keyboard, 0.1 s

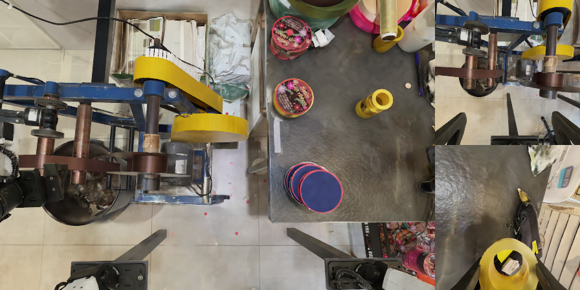R 562 752 89, 34 91 25, 90 -39 19, 49. L -342 590 36, 1 90 43, 100 -3 4, 94. Camera 843, 0 99 14, 100 0 0

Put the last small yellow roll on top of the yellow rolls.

R> a9 r11 w13 i3 j2 x5
